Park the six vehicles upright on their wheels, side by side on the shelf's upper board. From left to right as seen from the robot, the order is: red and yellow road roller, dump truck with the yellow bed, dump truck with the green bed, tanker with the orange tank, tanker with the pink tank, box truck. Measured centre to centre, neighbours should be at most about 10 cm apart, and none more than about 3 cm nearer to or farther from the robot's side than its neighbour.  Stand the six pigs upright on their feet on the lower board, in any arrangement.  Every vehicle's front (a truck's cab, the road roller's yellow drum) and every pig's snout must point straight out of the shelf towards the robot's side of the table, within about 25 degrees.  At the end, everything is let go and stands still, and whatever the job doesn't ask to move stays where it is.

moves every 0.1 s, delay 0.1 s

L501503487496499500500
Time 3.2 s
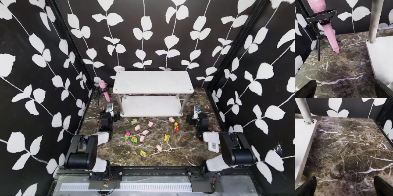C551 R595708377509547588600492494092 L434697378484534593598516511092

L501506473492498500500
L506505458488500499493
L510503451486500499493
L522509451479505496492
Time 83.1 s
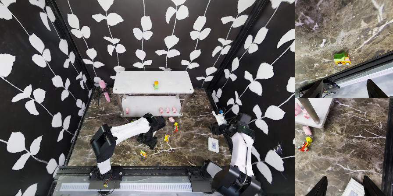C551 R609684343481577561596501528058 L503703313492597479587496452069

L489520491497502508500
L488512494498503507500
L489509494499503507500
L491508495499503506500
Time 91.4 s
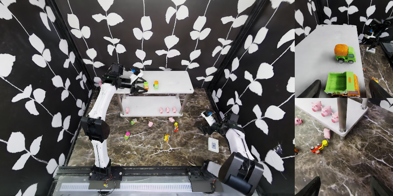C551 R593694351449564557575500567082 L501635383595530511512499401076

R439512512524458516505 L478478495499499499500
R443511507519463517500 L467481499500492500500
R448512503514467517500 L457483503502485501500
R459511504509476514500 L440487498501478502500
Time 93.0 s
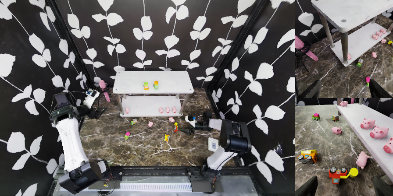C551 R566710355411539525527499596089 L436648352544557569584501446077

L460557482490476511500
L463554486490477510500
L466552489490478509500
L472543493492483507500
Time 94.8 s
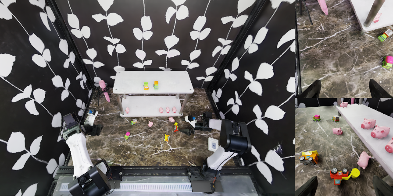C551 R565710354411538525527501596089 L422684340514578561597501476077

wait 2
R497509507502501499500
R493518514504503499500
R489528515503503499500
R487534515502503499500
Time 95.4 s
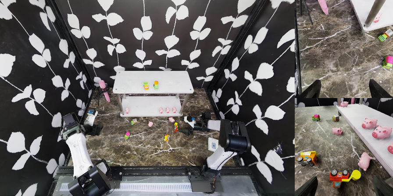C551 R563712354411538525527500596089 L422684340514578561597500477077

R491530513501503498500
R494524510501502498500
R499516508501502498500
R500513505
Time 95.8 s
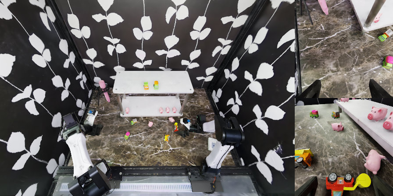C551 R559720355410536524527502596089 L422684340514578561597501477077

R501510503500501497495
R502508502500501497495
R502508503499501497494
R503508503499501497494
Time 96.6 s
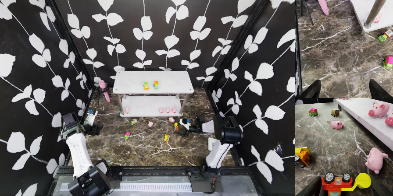C551 R559722355410537524527502596076 L422683340514578562597501477077

R502502504501501499494
R501500503501500499494
R501499503501500500494
R500499501501500500495
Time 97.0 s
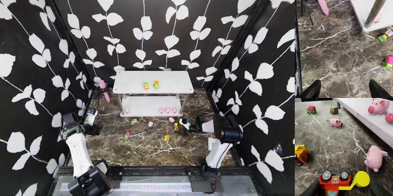C551 R559723356411539525528502596070 L422683340514578562597501477077

R500500499500500500495
R498492490496499497507
R497484481492497494500
R493474463488491485500
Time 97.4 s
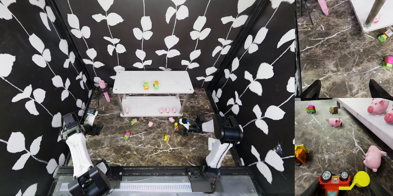C551 R559723356411539525528501596069 L422683340514578561597501477077

R489466448487486478500
R483464443488482471500
R481467439488480467500
R476476450490477466500
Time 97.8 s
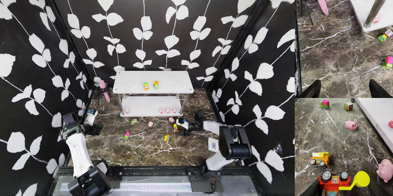C551 R554710345420559510514501599069 L422683340514578561597501477077

R473483462493475466500
R469492476498471467500
R467498484501467468500
R470506492505465468500
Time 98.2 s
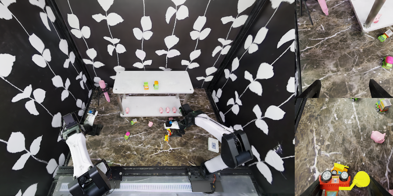C551 R539702337441580489482501598069 L422683340514578561597501477077

R473509497507464468500
R479512501512463468500
R482514505516461468500
R483517509523461469500
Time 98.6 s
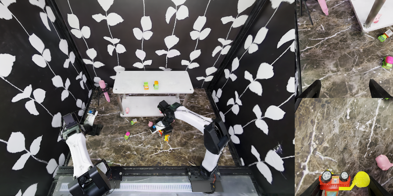C551 R524705338473594482445500584069 L422683340514578561597501477077

R481518514528461471500
R482522515532462475500
R481524516535463478500
R483523514533468484500
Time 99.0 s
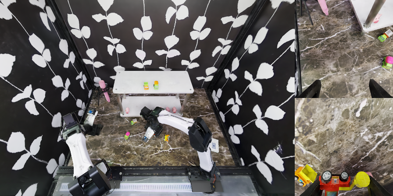C551 R514711340498600499419499558069 L422683340514578561597501477077

R483522511530472488500
R491524506519482492500
R497526503511491495500
R504519501503498497500
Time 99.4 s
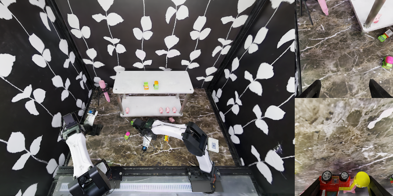C551 R508719339506596528404498529069 L422683340514578561597501477077

R508512497499501497500
R507505497
R506503498
R506503498
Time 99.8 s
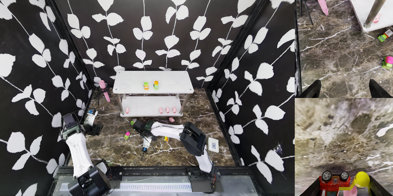C551 R508723339507596529404499528069 L422683340514578561597501477077

R506503498
R506503498
R506503498
R506503497
R505502498
R504501498
R503501499
R502501499
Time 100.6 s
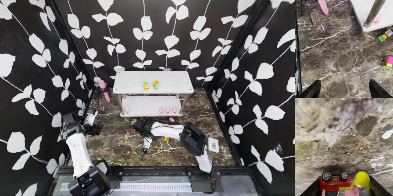C551 R509723339508596528404500528069 L422683340514578561597501477077

hold
hold
hold
hold
R500499500500500500521
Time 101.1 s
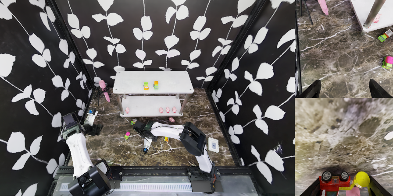C551 R510724338509596528404500528069 L422683340514578561597501477077

R500499500501500500521
R500498500501500500513
R500498500
R503486495500501498500
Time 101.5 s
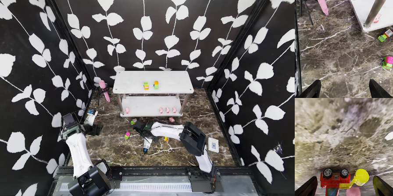C551 R510724338509596528404501529089 L422683340514578561597501477077

R506474489499501497500
R506465487497505498500 L518504500503512500495
R502458488496507502500 L536507500505524500495
R508450491492518505500 L554512500507535499491
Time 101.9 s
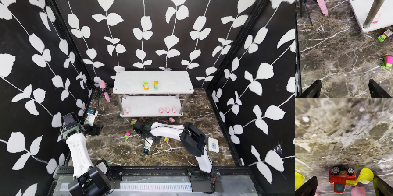C551 R513721336515596524405507531089 L423683341517577562596501473074

R517447490488526506500 L564517499508542498494
R524442493485536509500 L567519498509543497491
R530440496483542511500 L567519499510543497493
R534443497483546514500 L567518500510542496490
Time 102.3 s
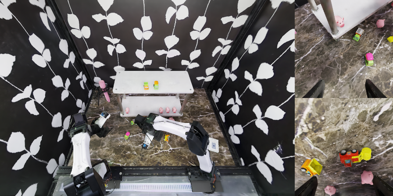C551 R515710335515598514413506549089 L439687341539573556581501442065

R535448495484547516500 L566516500510542495494
R535454498488546520500 L566513501511541493491
R532458502491545522500 L566512501511540492494
R535464503495544523500 L568512499510539490500
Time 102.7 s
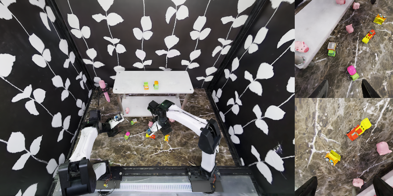C551 R529695339501600495450505587089 L463693342566567534544503410052

R536468506497543524500 L569512499508538489500
R540473505500542524500 L569510499507536488500
R541475508502541524500 L569508500507534487500
R543478508505540523500 L563508498504529487500
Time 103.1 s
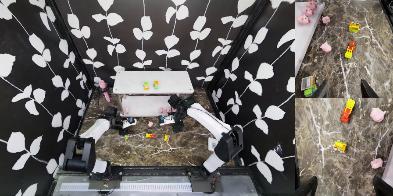C551 R547688340481598495495504600089 L485699341580559506505503400050

R543480509507539521500 L558510496501526488500
R544483509509537520500 L546512497500519491500
R545484510511536519500 L537514498499514494500
R547486512513535517500 L519513494498507498500
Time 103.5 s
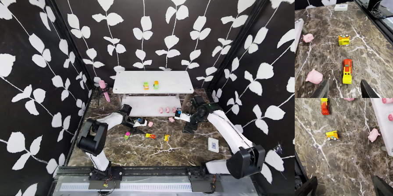C551 R566685340467594509539504592089 L502704341584552484480503402050

R548486513515534516500 L507512492496502500500
R549486514517533514500 L501507492497500501500
R551486515518533513500 L500507491496500501500
R552487516519532510500 L499507490496501501500
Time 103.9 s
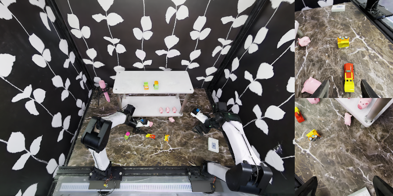C551 R586685340465588532573505568089 L506706342584551482476504403050

R553487516520532508500 L499507490496501501500
R546489515518527504500 L499507490496501501500
R541489513517523502500 L499507490496501501500
R528490510513514500500 L499506491496500501500
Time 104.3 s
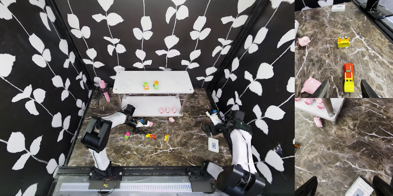C551 R602686341474583550592505540089 L505706342584551482477504403050

R519491506509508498500 L500505493
R508489507508502498500 L500502496
R504489508508500498500
R503489508508500498500
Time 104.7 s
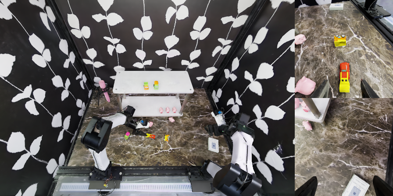C551 R608687341480581555596505527089 L505707339583552480476500403050

R502489508508500498500
R502489508508499498500
R502488508508499498500
R502489507507499498500
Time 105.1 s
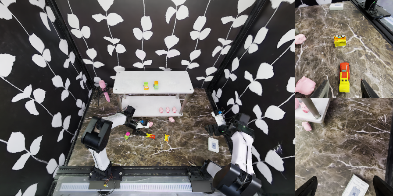C551 R609686341481580557596504527089 L505707339583552480477500403050

R501493505505499498500
R500496503
R500498502
hold
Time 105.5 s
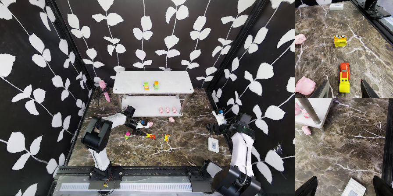C551 R609684343482577561596501527089 L505707339583552480477500403050

hold
hold
L510511504502499499500
L519522507503497499500
L522532504503498499500
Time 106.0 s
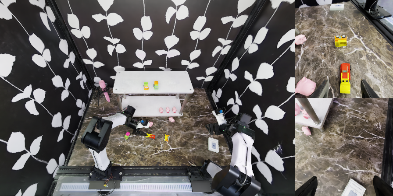C551 R609684343482577561596501528089 L506709340584551480477500403050

L522535502503498499500
L515528504503498500500
L511521505504498500500
L505512506504499501500
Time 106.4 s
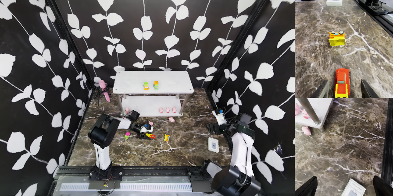C551 R609684343482577561596501528089 L512719337584550478476498403050

L501508504503500501500
L499506503503500502495
L499505503503500502495
L499504503503499502494
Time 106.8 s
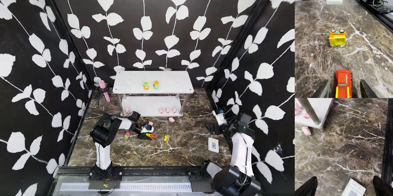C551 R609684343482577561596501528089 L513720337584550478476498403047

L499504503503499502494
L499504503503499502494
L499504503503500502494
L499504503502500502494
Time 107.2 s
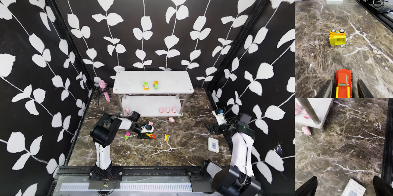C551 R609684343482577561596501528089 L513721337584550479476499403039

L500503502502500501494
L500502502501500501494
L500501501501500500494
L500501501501500500494
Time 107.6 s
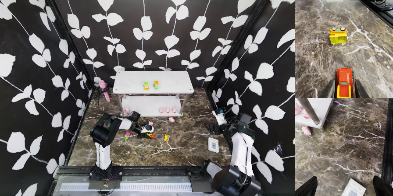C551 R609684343482577561596501528089 L513721338583551480477500403031

L501500500501500500494
L500500500500500500494
L500500500500500500494
L500500500500500500495
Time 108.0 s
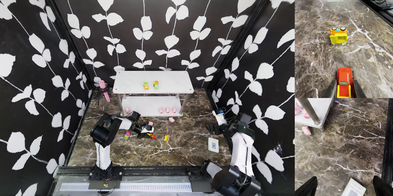C551 R609684343482577561596501528089 L513721338583552480477500403025

L500500500500500500495
L495487496495497500507
L490474493491495501500
L481455493490489499500
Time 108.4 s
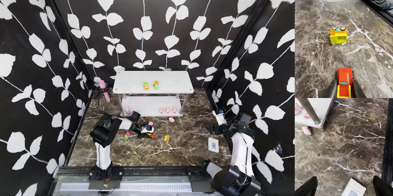C551 R609684343482577561596501527089 L513721337583552480477499403025

L474439497491484495500
L467434500492479495500
L465435500492477495500
L467434500492476496500
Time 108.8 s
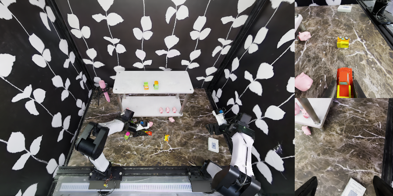C551 R609684343482577561596501527089 L504704338587549493493497400025

L467433502492475497500
L467432503492473498500
L466433505492472500500
L468427508493471501500
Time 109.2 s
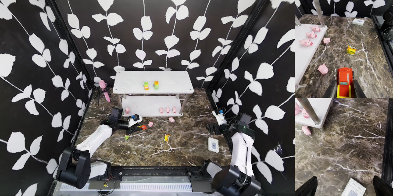C551 R609684343482577561596501527089 L495686338588546511515496401025

L469423510494470501500
L469425511494469501500
L469429512494468502500
L470435517494467502500
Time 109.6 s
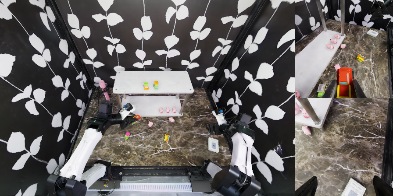C551 R609684343482577561596501527089 L486658343581546538544497410025

L470438520494465503500
L468442526495462503500
L466444531496459503500
L465451538498455502500
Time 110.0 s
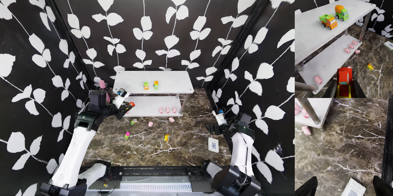C551 R609684343482577561596501527089 L478637350563549560570497428025

L464455543501452501500
L467465551503450499500
L469470557506449497500
L474484559506451496500
